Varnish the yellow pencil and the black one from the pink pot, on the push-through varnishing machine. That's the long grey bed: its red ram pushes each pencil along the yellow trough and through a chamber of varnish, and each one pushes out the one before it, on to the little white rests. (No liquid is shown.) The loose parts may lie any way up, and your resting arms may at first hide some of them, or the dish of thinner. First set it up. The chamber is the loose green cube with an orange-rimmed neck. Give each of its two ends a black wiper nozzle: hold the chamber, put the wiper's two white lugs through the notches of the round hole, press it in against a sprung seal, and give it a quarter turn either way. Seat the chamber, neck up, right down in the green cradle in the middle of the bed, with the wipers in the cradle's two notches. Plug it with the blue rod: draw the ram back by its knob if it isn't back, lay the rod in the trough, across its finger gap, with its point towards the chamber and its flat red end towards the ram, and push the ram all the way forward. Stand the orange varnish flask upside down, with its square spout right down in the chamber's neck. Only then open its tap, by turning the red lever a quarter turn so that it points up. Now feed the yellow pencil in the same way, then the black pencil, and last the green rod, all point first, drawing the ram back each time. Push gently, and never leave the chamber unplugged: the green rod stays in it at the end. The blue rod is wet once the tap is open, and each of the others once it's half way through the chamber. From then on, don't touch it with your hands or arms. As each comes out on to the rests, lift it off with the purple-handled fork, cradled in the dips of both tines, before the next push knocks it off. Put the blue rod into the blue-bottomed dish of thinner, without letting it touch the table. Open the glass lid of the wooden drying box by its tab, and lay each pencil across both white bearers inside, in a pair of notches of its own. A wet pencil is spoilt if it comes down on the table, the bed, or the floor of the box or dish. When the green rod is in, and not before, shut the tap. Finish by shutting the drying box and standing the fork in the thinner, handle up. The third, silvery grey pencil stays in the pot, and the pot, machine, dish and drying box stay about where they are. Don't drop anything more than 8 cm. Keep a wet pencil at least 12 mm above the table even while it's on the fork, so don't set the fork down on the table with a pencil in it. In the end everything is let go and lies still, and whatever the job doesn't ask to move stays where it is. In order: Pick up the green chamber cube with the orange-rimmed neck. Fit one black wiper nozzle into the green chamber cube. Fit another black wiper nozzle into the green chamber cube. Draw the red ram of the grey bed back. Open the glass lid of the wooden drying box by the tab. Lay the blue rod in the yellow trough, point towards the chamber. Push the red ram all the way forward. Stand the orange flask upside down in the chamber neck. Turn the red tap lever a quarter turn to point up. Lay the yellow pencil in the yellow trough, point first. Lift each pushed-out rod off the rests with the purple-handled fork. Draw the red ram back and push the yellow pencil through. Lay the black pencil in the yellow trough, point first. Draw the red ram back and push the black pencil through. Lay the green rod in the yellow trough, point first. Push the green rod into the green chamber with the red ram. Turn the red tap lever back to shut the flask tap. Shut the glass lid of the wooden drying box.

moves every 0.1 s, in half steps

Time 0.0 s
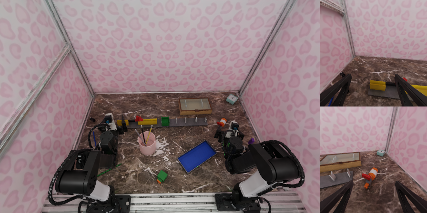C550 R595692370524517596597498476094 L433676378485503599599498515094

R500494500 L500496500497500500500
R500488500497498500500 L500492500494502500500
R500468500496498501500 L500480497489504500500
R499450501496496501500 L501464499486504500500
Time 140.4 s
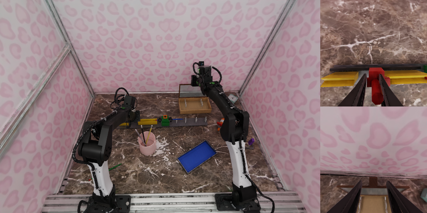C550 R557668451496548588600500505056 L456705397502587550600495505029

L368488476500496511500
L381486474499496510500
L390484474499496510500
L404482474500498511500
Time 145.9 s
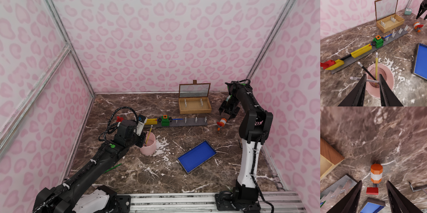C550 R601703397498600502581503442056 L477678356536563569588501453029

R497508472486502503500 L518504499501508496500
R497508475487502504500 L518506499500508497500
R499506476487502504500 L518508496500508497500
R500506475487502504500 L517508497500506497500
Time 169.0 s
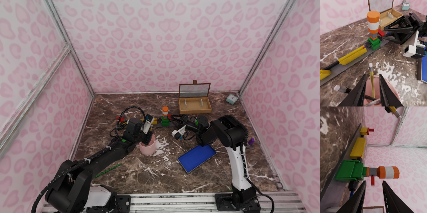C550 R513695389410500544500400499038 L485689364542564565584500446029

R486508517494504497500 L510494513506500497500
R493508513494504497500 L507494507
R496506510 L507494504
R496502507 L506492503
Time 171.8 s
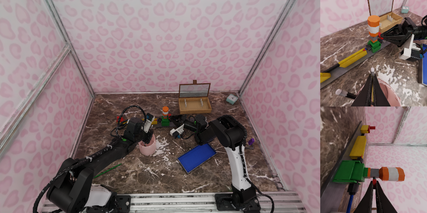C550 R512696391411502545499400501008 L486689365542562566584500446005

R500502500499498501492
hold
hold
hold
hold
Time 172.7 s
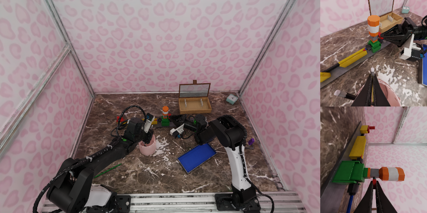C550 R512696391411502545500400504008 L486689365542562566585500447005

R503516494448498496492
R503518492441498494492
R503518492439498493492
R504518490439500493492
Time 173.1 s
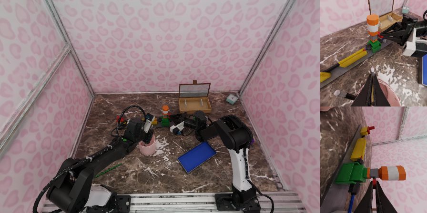C550 R512695392411512544499403524008 L486689365542562566585500447005

R506518489439500493492
R507518487441500494492
R507518487441500494492
R507518487441500494492
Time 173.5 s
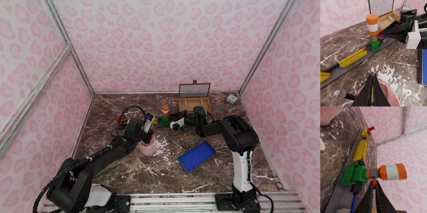C550 R512694393411521540498410544008 L486689365542562566585500447005

R508518486441500494492
R507518484441500494492
R508518483441500494492
R507518482442500493492
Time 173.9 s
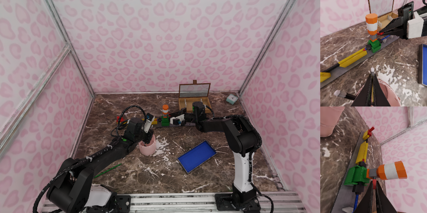C550 R512693393411530534497421561008 L486689365542562566585500447005

R509518480442500493492
R509518480442502493492
R509518477442502493492
R509516477442502493492
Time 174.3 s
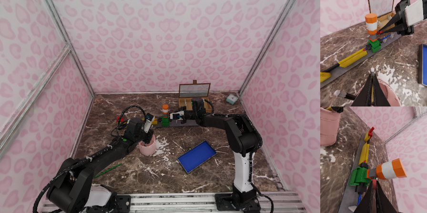C550 R512692394411537528497435576008 L486689365542562566585500447005

R509516477442500493492
R509516477441500494492
R509516477443498497492
R506516477443498497492
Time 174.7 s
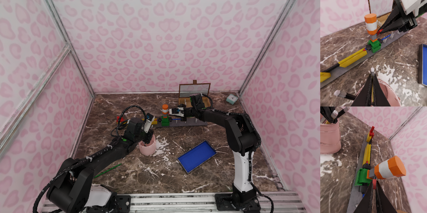C550 R511692394413544521496451587008 L486689365542562566585500447005

R506516477445498499492
R507514476445498499492
R507514476445498499492
R507514476445498499492
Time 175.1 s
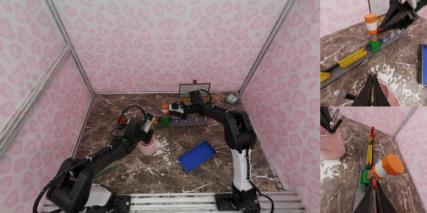C550 R511691395413548511496471596008 L486689365542562566585500447005

R507514476445498499492
R507514476445498499492
R507512479448498499492
R506510480451498499492
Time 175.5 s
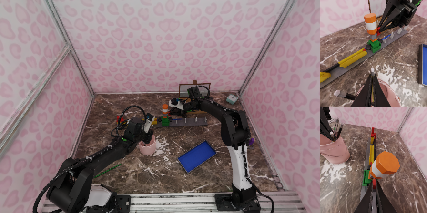C550 R511691397414550502496490599008 L486689365542562566585500447005

R506510483458498500492
R506508486463498500492
R506508486470500501492
R504508487477500500492
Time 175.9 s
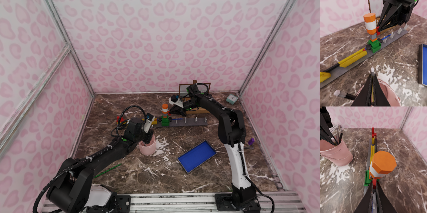C550 R511691397414550496496501600008 L486689365542562566585500447005

R506508486482500501492
R507508487484500501492
R507508487487500501492
R504508487487498501493
R504508487487498501492
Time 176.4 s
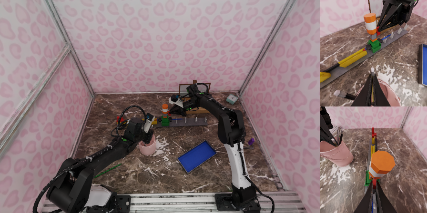C550 R511691397414550495496503600008 L486689365542562566585500447005

R504508487487498501492
R506508486490498501493
R506506486490498501492
R506508486490498501493
R506508486490498501492
R506508486490498501493
R504508487490498501493
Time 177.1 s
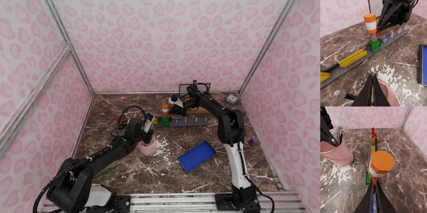C550 R511691397414550495496504600008 L486689365542562566585500447005

R504506487490498501493
R504506487490498501493
R504506490493500501493
R503506492493500501493
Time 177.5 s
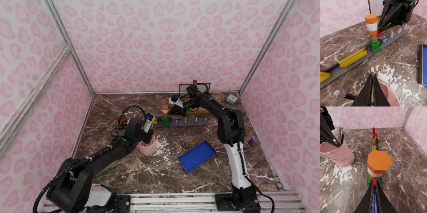C550 R511692397414550493496506600008 L486689365542562566585500447005

R504506493493500501492
R504506493
R504506493
R503506492
R503506492
R503506492
R503506492
R503506492
R501504493
R501504496
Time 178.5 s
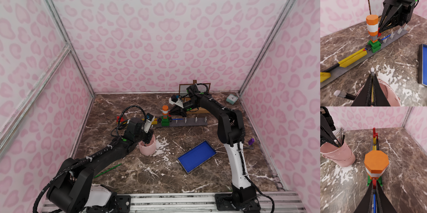C550 R511692396413549493496508600008 L486689365542562566585500447005

R501504496
R501504496
R501504496497500500530 L501494501
R501504496499500499530 L504488504
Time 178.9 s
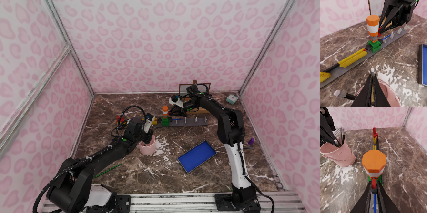C550 R512692396413549492496508600015 L486689365542562566585500447005

R500502497499500499522 L508470511
L513454518
L517428525
L517420525
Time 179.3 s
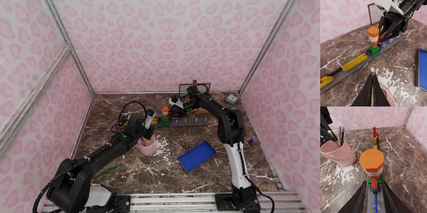C550 R512693395414550492496509599036 L488680368543560568584500446005

R506492503 L516418518
R511486503 L514418511493498504496
R524472504 L513422507490498504496
R538458507 L511424506489496506496
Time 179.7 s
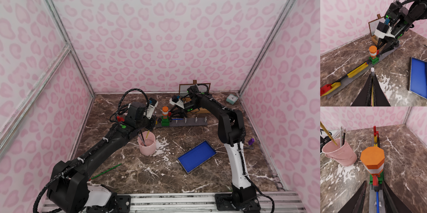C550 R514692395414550491497512599036 L491663372544557569584501446005

R566450504497508497500 L501436507483488500496
R589450496489516492500 L494446506477480494496
R616446480476528487500 L472472508467460479496
R636436466472536483500 L456492510458442466496
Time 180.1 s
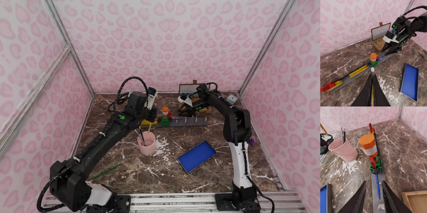C550 R526691396415552493505521598036 L492652374542558570587494452005

R649428456473544479500 L441516514452426455496
R654428453476548479500 L431526521452414449496
R651436448482550479500 L424536525455408446496
R650442444487550479500 L422538527458406446496
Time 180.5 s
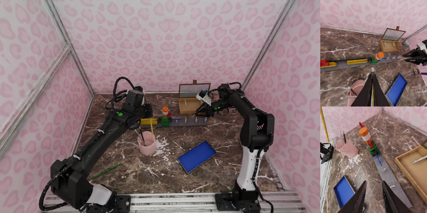C550 R554682389420560508535534587036 L483655377529566570593464495005

R649448439494554477500 L419544530462406448496
R649450439503556477500 L419552530465404450496
R650456438511560475500 L417562530466402452496
R650462441520562472500 L415572528466402455496
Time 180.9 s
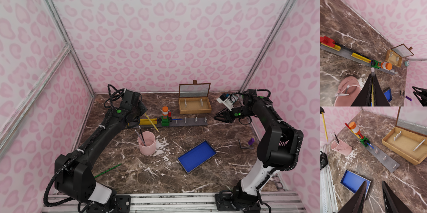C550 R578677377432567529563534570036 L471663382515572568573445541005

R651476442524566467500 L411588527466402458496
R653486444528570466500 L409598525466400460496
R654504442528574463500 L417612527466404460496
R656514444530578462500 L422620527468408459496
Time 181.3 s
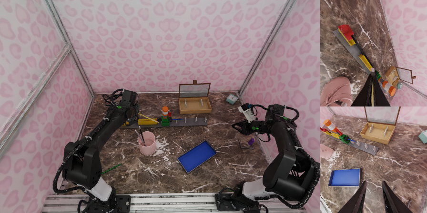C550 R601678363457571555588520543036 L458678387501581559533444576005

R649530442525578463500 L435622531470424462496
R644538441523578463500 L446618537475438466496
R622542444517568469500 L467598533482458473496
R602542446511560475500 L482578527489472480496
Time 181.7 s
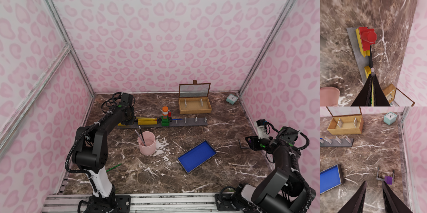C550 R618690350489572568599509506036 L450698392496588547501454589005

R572524465510542479500 L494544520497484486496
R554508477510528482500 L497524514499492490496
R538490496510516482500 L494518506497494494496
R530482501508510483500 L493520499494496497496
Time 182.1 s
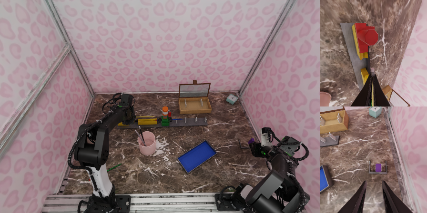C550 R624695345500573569599507493036 L450700395499587549496451587005

R523478506507506484500 L492522494493496499496
R520478506508504486500 L492522492490496499496
R518480504508504486500 L490522490490498499496
R518480504508504486500 L492522489490498499496
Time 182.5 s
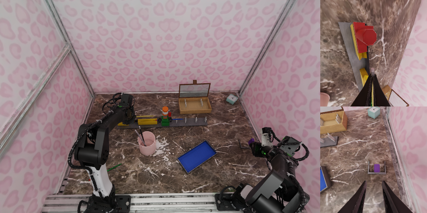C550 R624695345501572569599506492036 L450700395499587549495451587005

R517480506507504487500 L492522489490498499496
R517480506507504487500 L492522489490498499496
R517480506507504487500 L492522489490496499496
R516480504507502487500 L492522489492496500496
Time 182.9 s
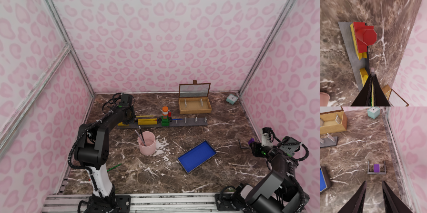C550 R624695345501572569599507491036 L450700395499587549495451587005

R516480504506502486500 L492522489490496501496
R516480504506502486500 L492522489490498501496
R516480504506502486500 L492522489490498501496
R516480504506502486500 L492522489490498501496
R516480504506502486500 L492522489490496501496
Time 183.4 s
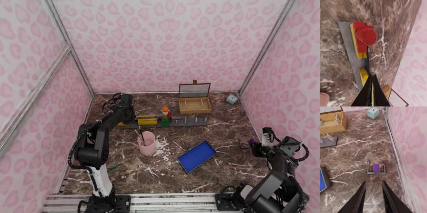C550 R625695345502572569599506491036 L450700395499587550495451587005

R514482506506502489500 L492522489490496501496
R510488504504502493500 L492522489490498501496
R506494503 L492522489490498501496
R504496501 L492522489490498501496
